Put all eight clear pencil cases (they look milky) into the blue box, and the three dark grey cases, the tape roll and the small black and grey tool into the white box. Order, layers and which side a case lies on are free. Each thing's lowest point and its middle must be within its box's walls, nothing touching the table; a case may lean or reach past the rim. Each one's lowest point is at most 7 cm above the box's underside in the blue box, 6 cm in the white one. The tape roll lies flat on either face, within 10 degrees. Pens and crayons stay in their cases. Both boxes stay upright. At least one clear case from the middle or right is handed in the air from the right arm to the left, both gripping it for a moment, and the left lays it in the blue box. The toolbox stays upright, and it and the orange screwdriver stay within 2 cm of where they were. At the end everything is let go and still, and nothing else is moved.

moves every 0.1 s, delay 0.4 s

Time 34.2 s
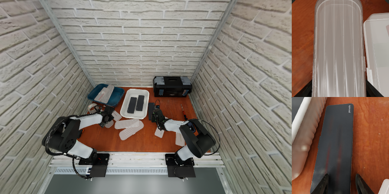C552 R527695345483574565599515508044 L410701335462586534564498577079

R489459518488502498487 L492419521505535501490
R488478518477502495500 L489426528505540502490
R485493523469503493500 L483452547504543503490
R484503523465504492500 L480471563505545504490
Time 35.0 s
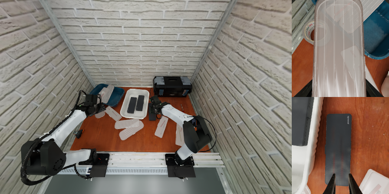C552 R525681352496592539600503502020 L402665348478582554589494546079

R493499504500501503500 L478484579515538502490
R491497508503501504500 L479490573513533501490
R490496512505501505500 L481499562509526500490
R489496513505501505500 L482505557507522499490
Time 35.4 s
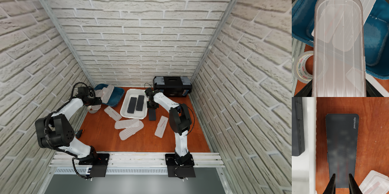C552 R522683358504599515600495501020 L390669371497583556599495513079

R489496514505501505500 L484510549506518498490
R489496514505501505500 L485512545507515498490
R490496514505501504500 L490520532506512498490
R492497512505501503500 L494526522506509498490
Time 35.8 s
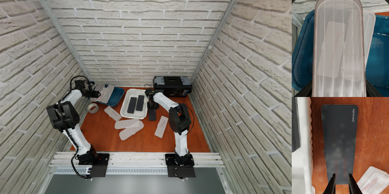C552 R523684356506599512600494501020 L379672398511578562599498485079

R495498508503501502500 L499524511505507498490
R497499504 L500517509507505498490
R498500501 L501505507508504498490
L501501505506504498490
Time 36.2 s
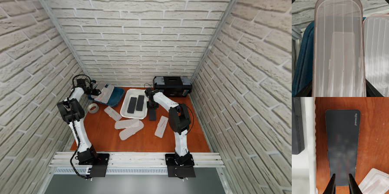C552 R521683358503599514600497500020 L375681408516577562597499477079

L500498503504503498490
L500497501503503498490
L500497501503503498490
L500497501503503498490
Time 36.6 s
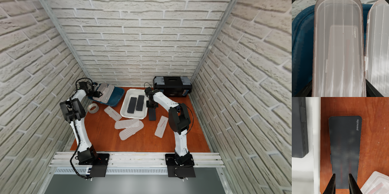C552 R520683359502599516600498499020 L375688410518575563597499474079

L500497501503503498490
L501496501503503498490
L501496501502503498490
L500495502502502499490
L500495503
L500496503
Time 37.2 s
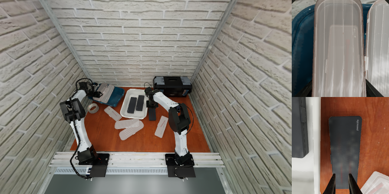C552 R520683359502599516600498499020 L375688410519575563596498473079

L500496503
L499497503
L499497503
L499499502
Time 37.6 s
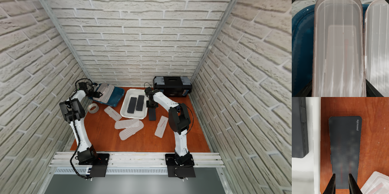C552 R520683359502599516600498499020 L375688410521574564596497472079

L500501500
hold
hold
hold
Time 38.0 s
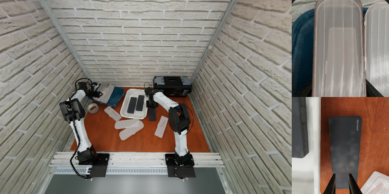C552 R520683359502599516600498499020 L375687411521573565596498471079

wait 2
R500492500507500501540 L501505499499500500514
R499484500513500502540 L501509498498500499509
R501475490525501505540 L501505499499500500508
R498459486536502509524 L500501499
R497464480542502511515 L500490498
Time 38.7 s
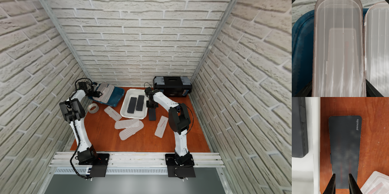C552 R520683359502599516600498499029 L375687411521573565596498471079

R496474485544502513500 L501480497
R498492492534502510500 L502462496499499500500
R499501498524502507500 L503447494499498500500
R493491511518502507500 L512440483498494499500
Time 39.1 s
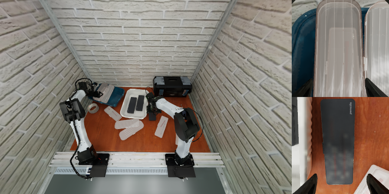C552 R524684349502596529600498499082 L375687411521573565596498471088

R491484515514502507500 L521439472497490499500
R491478515512501506500 L534446454495480499500
R492479512510501505500 L544453445495473499500
R494481509509501504500 L552467437493464498500
